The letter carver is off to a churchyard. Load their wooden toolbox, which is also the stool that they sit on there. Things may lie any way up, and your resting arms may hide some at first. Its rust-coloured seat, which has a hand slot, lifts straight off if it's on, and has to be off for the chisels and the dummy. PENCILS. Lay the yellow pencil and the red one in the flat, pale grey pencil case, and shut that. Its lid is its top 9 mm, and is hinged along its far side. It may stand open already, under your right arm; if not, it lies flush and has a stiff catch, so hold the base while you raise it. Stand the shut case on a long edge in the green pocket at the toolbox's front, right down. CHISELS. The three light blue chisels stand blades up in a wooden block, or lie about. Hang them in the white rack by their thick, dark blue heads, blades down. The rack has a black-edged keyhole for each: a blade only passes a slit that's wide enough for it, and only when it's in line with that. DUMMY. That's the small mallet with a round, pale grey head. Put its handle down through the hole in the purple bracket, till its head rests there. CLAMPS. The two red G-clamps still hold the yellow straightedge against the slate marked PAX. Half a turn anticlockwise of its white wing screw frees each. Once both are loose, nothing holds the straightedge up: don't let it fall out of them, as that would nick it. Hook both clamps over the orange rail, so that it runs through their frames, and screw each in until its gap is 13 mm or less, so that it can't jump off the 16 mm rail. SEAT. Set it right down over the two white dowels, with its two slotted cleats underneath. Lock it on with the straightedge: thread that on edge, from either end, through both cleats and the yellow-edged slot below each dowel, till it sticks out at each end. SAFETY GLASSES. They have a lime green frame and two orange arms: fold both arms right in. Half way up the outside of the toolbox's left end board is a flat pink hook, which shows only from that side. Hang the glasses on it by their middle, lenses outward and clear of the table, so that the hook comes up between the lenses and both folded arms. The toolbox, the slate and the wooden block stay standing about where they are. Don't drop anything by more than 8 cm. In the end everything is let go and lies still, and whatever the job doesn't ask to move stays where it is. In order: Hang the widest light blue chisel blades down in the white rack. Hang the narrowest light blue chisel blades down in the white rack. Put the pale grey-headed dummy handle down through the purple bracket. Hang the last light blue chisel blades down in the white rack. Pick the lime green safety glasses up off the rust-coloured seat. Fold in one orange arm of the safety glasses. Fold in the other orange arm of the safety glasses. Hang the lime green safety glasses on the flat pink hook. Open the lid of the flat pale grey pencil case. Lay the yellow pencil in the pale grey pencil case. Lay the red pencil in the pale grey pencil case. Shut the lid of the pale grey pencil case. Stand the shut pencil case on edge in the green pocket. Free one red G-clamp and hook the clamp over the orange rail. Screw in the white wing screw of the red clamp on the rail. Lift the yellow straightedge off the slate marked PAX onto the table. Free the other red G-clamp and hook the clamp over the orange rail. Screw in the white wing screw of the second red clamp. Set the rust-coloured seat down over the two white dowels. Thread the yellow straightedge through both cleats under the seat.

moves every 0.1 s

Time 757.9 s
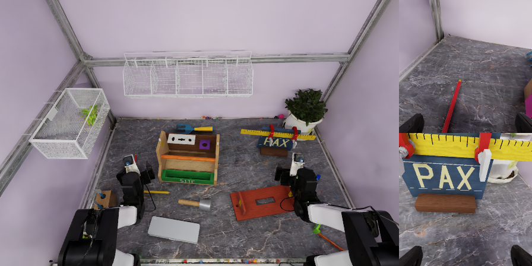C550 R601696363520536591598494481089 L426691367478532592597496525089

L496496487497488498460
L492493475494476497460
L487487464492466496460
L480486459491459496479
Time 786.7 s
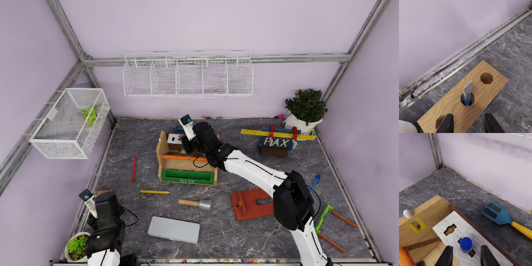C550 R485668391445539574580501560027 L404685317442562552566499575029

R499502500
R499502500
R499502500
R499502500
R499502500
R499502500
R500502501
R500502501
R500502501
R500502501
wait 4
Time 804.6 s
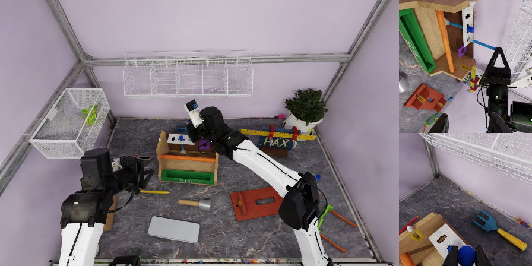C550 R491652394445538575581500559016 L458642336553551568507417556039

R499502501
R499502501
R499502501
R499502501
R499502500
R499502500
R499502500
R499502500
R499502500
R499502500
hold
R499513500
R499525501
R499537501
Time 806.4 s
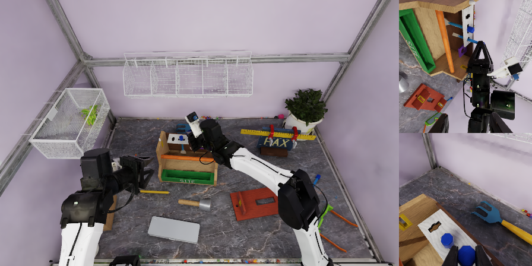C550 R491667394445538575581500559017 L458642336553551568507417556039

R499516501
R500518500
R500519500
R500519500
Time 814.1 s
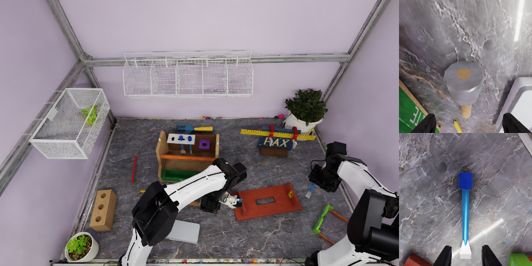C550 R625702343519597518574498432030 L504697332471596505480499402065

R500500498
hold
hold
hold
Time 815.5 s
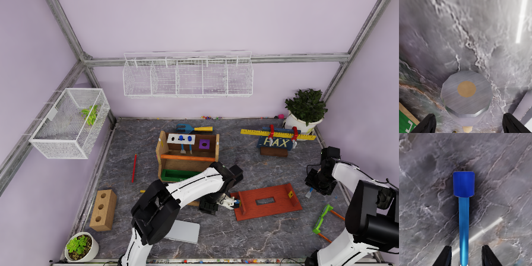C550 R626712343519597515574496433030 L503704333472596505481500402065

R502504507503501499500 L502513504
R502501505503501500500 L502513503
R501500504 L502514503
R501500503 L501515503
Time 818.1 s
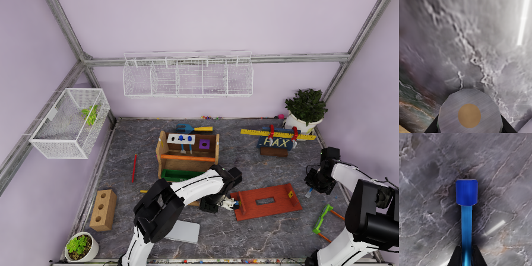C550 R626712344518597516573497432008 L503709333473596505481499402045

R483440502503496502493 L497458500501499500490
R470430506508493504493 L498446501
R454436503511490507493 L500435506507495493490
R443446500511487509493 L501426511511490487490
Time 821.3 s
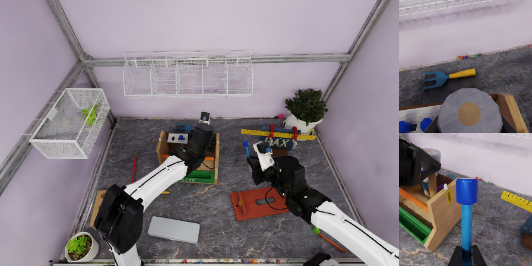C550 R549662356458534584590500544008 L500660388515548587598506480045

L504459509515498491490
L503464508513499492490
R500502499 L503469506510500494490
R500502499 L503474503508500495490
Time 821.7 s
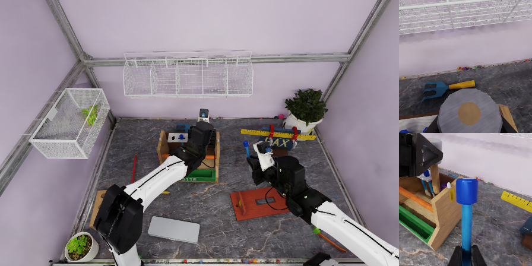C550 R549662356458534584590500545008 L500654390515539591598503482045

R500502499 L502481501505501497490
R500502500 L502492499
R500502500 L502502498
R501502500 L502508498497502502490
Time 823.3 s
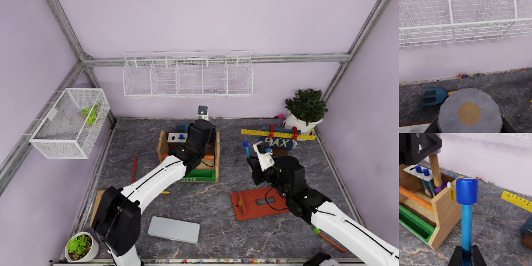C550 R549662355458534584590500545009 L500650390516535592598501482045

L503510508503497500490
L503512510503496500490
L502514511504495500490
L501513508503495501490
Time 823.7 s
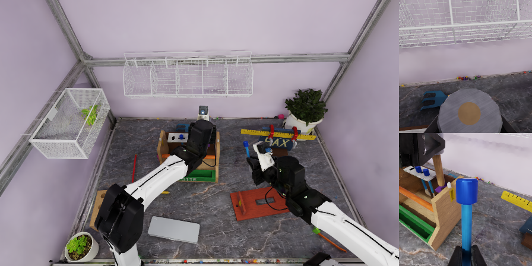C550 R549662355458534584590500545009 L501651392515533593599500484045

L501511505502496501490
L501510503
L500510502
L500511502
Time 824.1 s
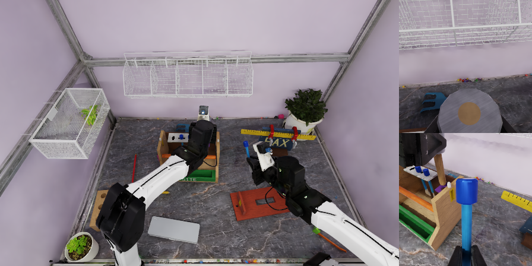C550 R549662356458534584590500545009 L501650393514531594599500486045

L500512502
L501512502
L500512501
L500508500
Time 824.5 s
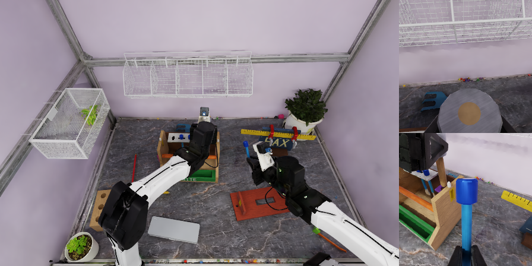C550 R549662356458534584590500545009 L501653393512531594599501487045

L499503499
hold
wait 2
L500502499
L499505499
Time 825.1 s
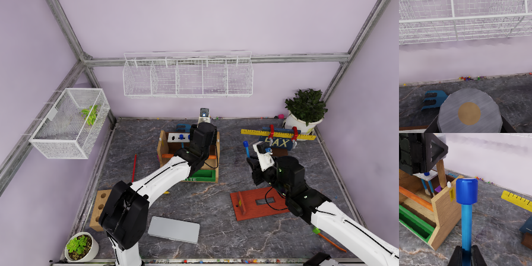C550 R549662356458534584590500545009 L501654393511532594599502488045

L499508499
L500508500
L500506501
L500508501
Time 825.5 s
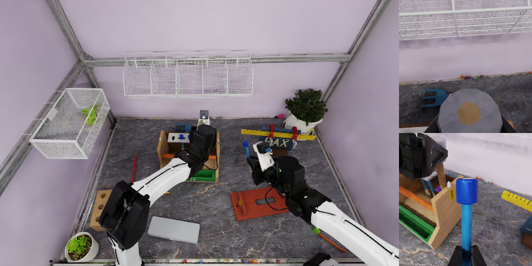C550 R549662356458534584590500545009 L501656393511531594599501488045

L501511501
L501513501
L500512501
L501510500
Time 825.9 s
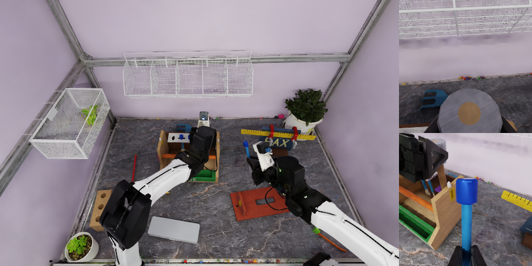C550 R549662356458534584590500545009 L501657393511530595599501488045

L501509500
L501509500
L501509500
L501509500
L501508500
L501507500
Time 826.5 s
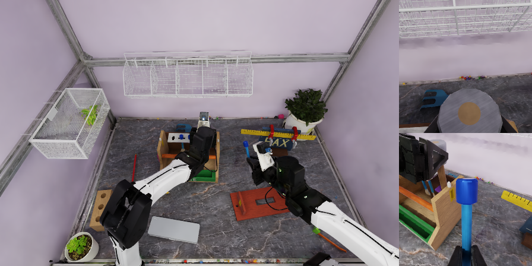C550 R549662356458534584590500545009 L501658393511530595599501488045

L501506499
L501506499
L500504499
L500503499
L500503499
L500503499
L500503499
L500503499
L500503499
L500502499
L500502499
L500502499
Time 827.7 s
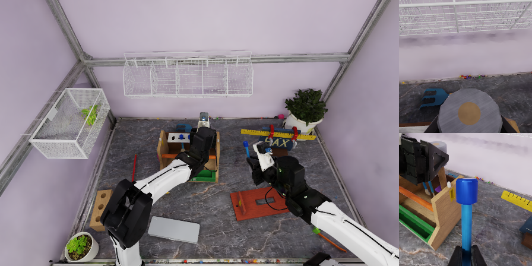C550 R549662356458534584590500545009 L501659394511530595599501488045

L500502499
L500502499
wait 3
L500512499
L500521500
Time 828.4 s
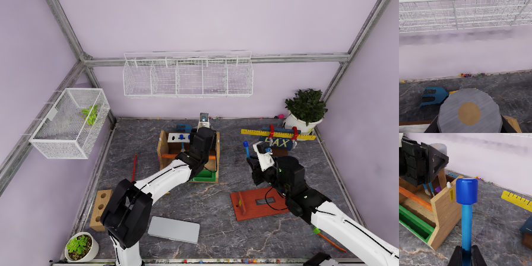C550 R549662356458534584590500545009 L501661393511532594599502487045

L501528500
L501527502502500500490
L502517504503500499490
L501508505505500498490
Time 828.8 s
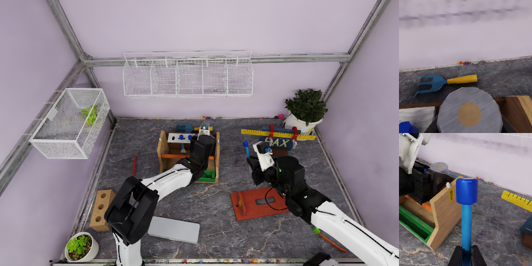C550 R549662356458534584590500545009 L501672392512537592599503486045

L501502506506499497490
L501500506507499497490
L501497506507499497490
L501495506507499497490
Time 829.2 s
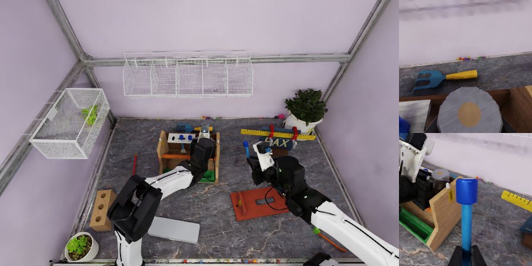C550 R549662356458534584590500545009 L501677392512537592599503485045

L501493506507499497490
L501494506507499497490
L501496507507499497490
L501496507507499497490
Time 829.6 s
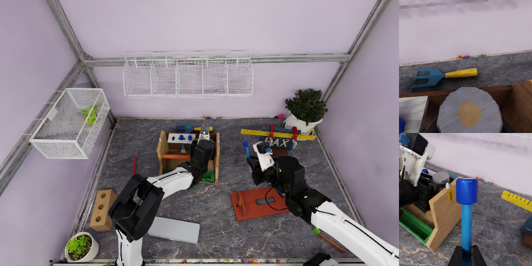C550 R549662356458534584590500545009 L501679392512537592599503485045

L501492507507499497490
L501489506507499497490
L501489507507499498490
L501489507507499498490
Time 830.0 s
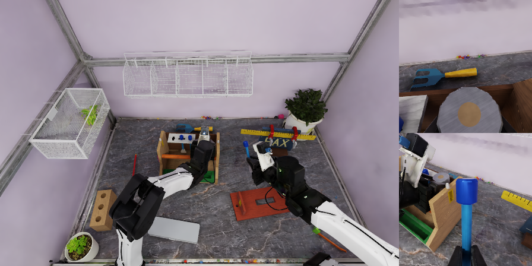C550 R549662356458534584590500545009 L501679392513536592599503485045

L501489507506499498490
L501489506506499498490
L500489506506498498490
L500490506506498497490
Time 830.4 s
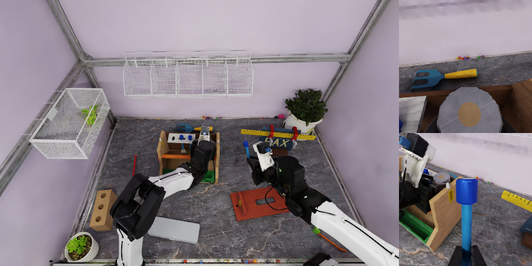C550 R549662356458534584590500545009 L501679392513535593599503485045

L500490505505499497490
L500490504504499498490
L500490503504499498490
L501490503504499498490
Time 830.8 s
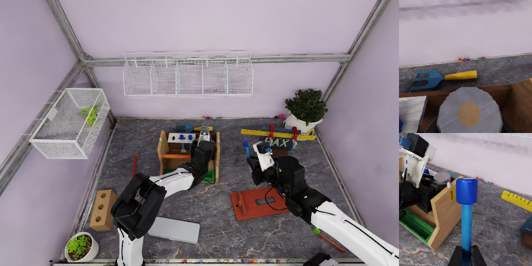C550 R549662356458534584590500545009 L501679393512534593599503486045

L500491503503499498514
L500491502503499498506
L500491502
hold
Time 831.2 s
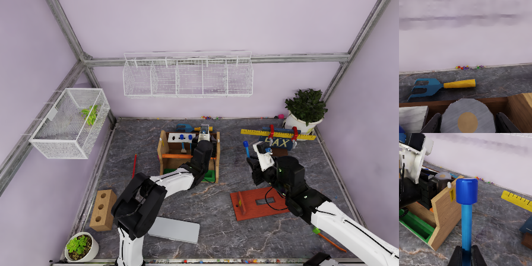C550 R549662356458534584590500545009 L502676394513528595599500487051

L498505498497500502500
L498506498496500502500
L499506498496500502500
L499505498497500502500
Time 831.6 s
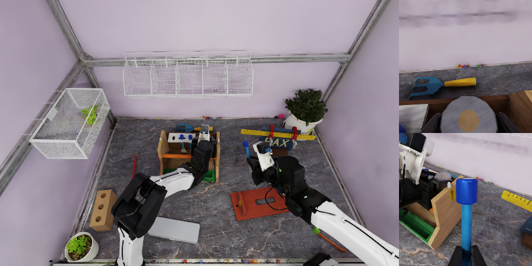C550 R549662356458534584590500545009 L501677393512530595599501487051

L500502498
L499486496
L499470494
L498454485
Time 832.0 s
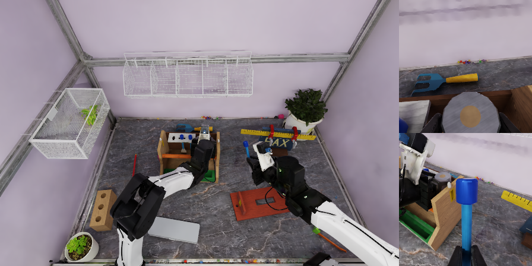C550 R549662356458534584590500545009 L501675393511533594599503487051

L498440476
L497440463499503497500
L496447454495505496500
R482497494501491500493 L494458447486512493500
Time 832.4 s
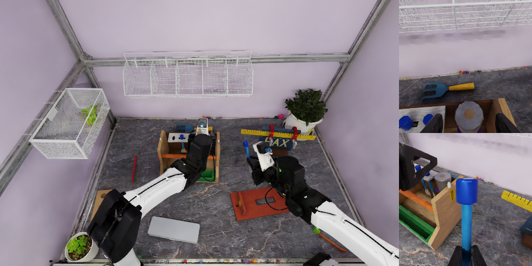C550 R549662355458534584589500545009 L499655382515531594599500484051

R464493489502482500493 L494469442478518490500
R449489484504475501493 L496476438471525488500
R441482483506471502493 L499481435467528487500
R439475482508470503493 L499485432464530487500
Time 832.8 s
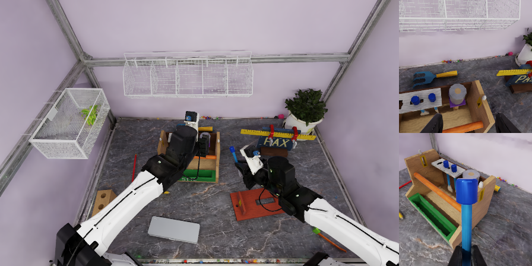C550 R535664352442536573578500562009 L495639367537545581593483467051

R438472482509469503493 L503489427462532487500
R449474485509474503493 L511498431463532487500
R461478487508478503493 L518504436464531487500
R478483491506486502493 L523516455472524490500
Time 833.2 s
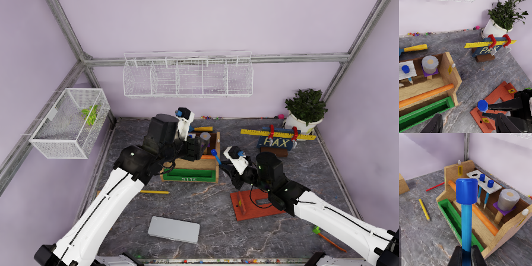C550 R521660350426532559562498579009 L495632353561558554579462452051

R487485495505491502493 L525522474480516494500
R492486497504494502493 L520524488487509497500
R494487498504496502493 L514518494492505498500
R494488499504496502493 L509511495495504498500
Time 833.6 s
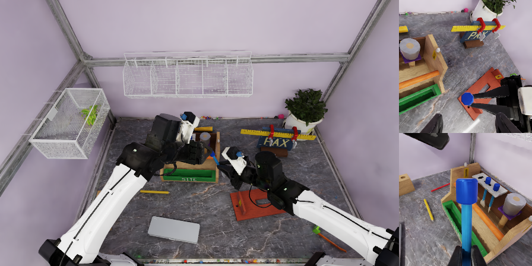C550 R519659349424531557559497581009 L498636349566562543574455451051

R495488499504497502493 L507509496496503498500
R495489499503497501493 L507509496496503498500
R497493500 L506509496496503498500
R499497500 L506508497497502499500
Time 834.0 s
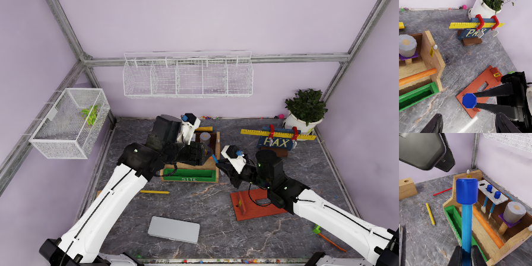C550 R518656349422528556557495582009 L499637348567563540573453451051

L504505499
R501504500 L503502501
R501504500 L502501502
R501503500 L501501502
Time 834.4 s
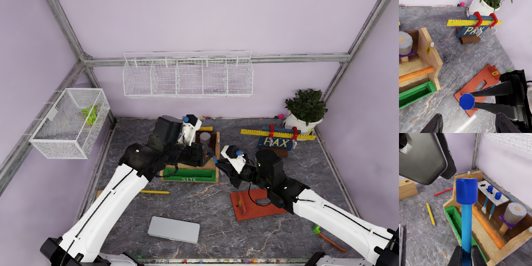C550 R517656349421528555556495583009 L500638348568563539572452451051

R501503500
R501503500
R501503500
R501503500
R501503500
R501502500
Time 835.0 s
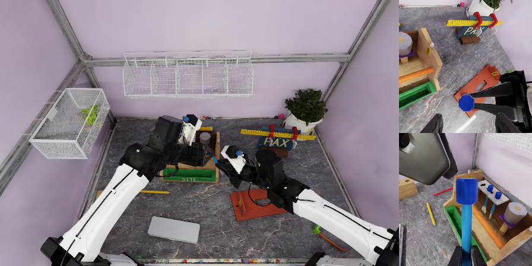C550 R517656349421528555556495583009 L500638348568562539572452450051

R501502500
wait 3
L503503503499500500500
L505506506
L507508507
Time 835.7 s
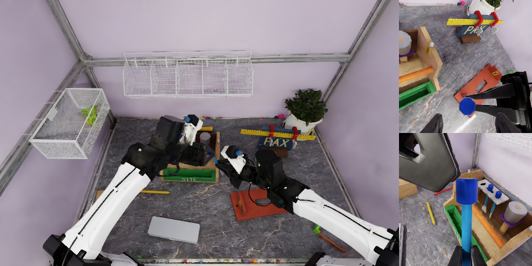C550 R518656349422529555556495583009 L501640349568563538572452451051

L505504505
L505502504501500498500
L504501505
L505503506
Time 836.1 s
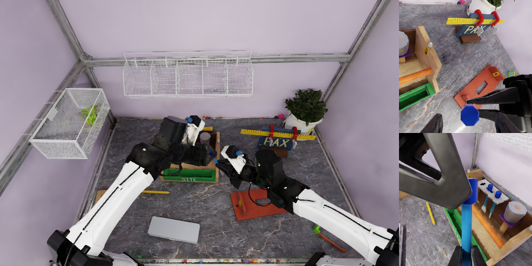C550 R518656349422529555556495582009 L503642350568563538572451451051

L506503506500499498500
L506503505
L504501504
L502499502
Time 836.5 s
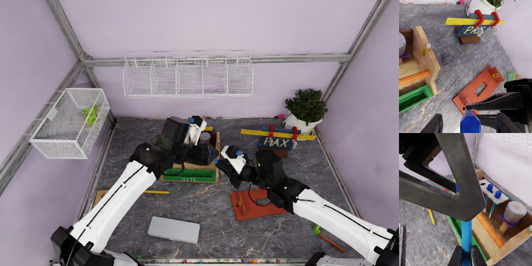C550 R518656349422529555556495582009 L504643351569562537572450451051

L500498502
L500498501
L500498501
hold
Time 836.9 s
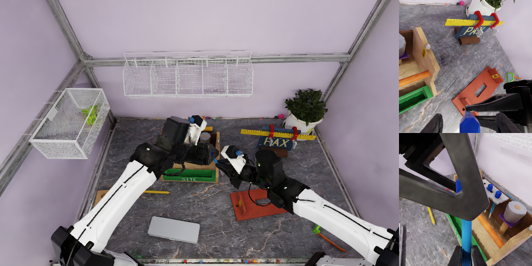C550 R518656349422529555556495582009 L505643351569562538572450451051

hold
L499499501500500500460
L499499500500500500460
L499499500500500500467
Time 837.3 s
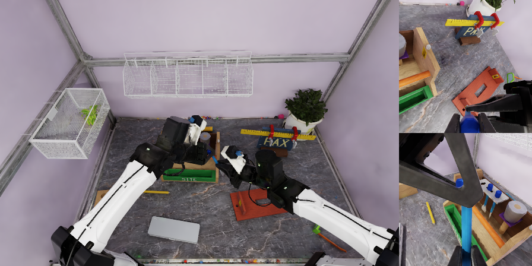C550 R518656349422529555556495582009 L505643352569562538572450452016

L500499500500500500483
L500499500500500500484
L500499500500500500484
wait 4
R500500500500500501527
R500500500500500501527
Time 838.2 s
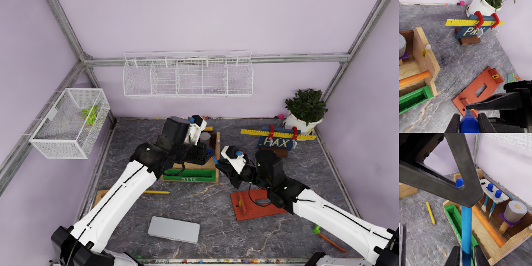C550 R518657349422529555556495582024 L505643352569562538572450452016

R500499500500500501521
R500498500
R500497501
R499497500
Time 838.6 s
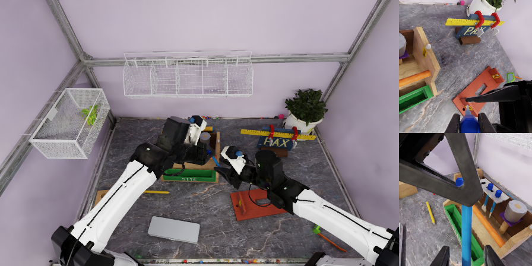C550 R518657349422529555557496582034 L505643352569562538572450452016

R519493490500501500500
R539488479499502500500
R556496472492512499500
R562507472486520498500
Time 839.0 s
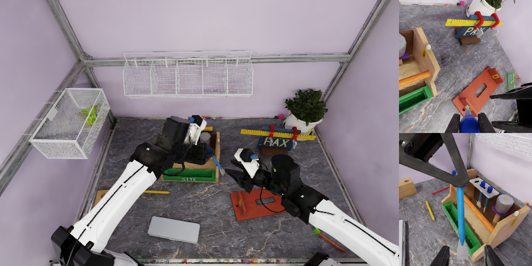C550 R529652343425526560562497579034 L505643352569562538572450452016

R561528474478527497500 L476493508502493507490
R564545478472533495500 L453485515503486513490
R567551480469536494500 L436481523504480519490
R571549480469538494500 L426484529504477523490
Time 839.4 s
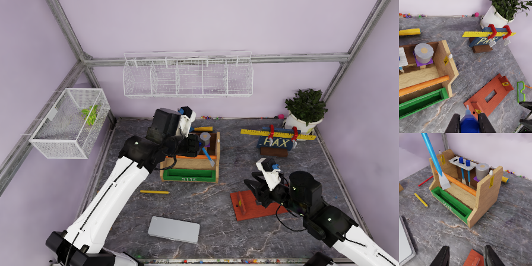C550 R546659333443540572581511558034 L493634357558565550582458460016

R573547478470539494500 L431499537502478525490
R575548476469540494500 L436511544500479526490
R575549474469539493500 L444519553500480525490
R575548472469539493500 L450520558501482524490
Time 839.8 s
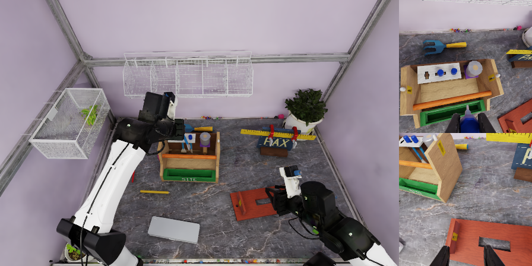C550 R566668325471558576596521521034 L477634372531572562595478478016

R574545469470538494500 L456519560503484522490
R572542466470537494500 L460517559503485520490
R571537464472536495500 L470520547502489515490
R568535463472535495500 L478524536500493511490
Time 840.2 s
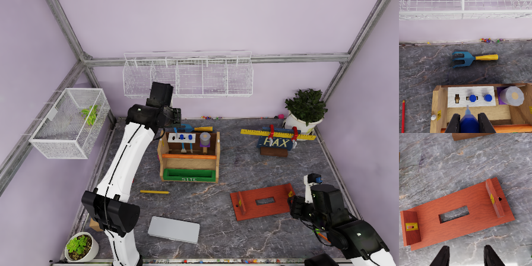C550 R587679316501578563595519476034 L469640390511575565599494491016

R566533462473534496500 L486521521499497507490
R563532462472532497500 L491513515500498505490
R558536464473529498500 L493504510502499503490
R551539467474524498500 L494499507502499502490
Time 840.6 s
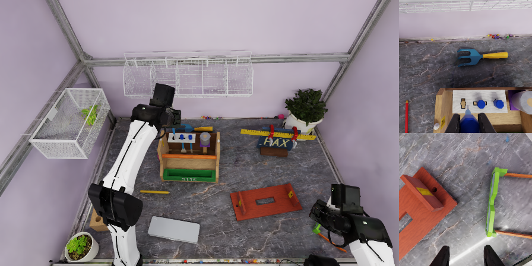C550 R608687306523590537577507436034 L467645393507577564600497492016

R531536478481513499500 L494498506502499502490
R516530488489503499500 L494498505502499502490
R506516496495498498500 L494500505
R503506498498497498500 L494502505
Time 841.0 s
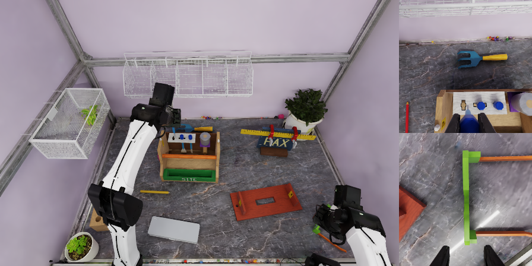C550 R613696302524594524571500429034 L467644394507576565600498492016

R502501498498498499500 L495502504
R501501495497498499500 L497502503
R501502494496498499500 L499502502
R500502493496498500500 L499502501
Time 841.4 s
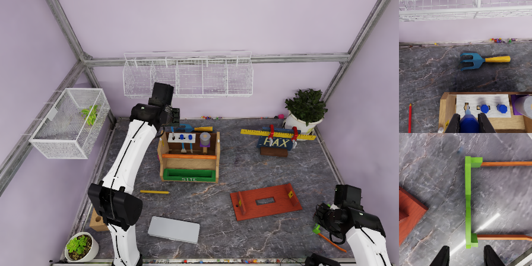C550 R613696303525593526572500430034 L466644395506575566600499493016

R500502493496499500500 L500503500
R500501493497500500500 L500503499
R500501495 L500502499
R500500497 L500502499
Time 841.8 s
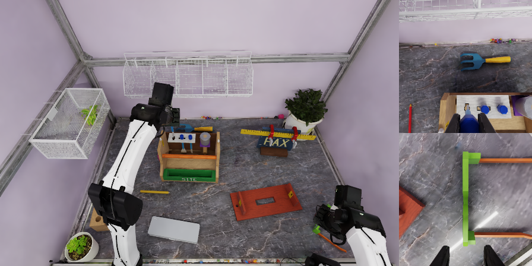C550 R613696302525594524572498431034 L466644395506575566600499493016

L500502499
L500502499
L500502499
L500502499
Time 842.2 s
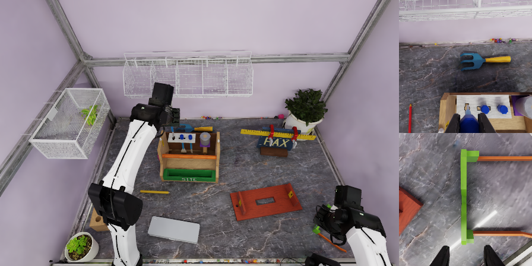C550 R613696301525594523572498431034 L466644395505575566600499493016

hold
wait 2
R501506503 L499503500
R502513505 L499505500
R503519507 L499507500
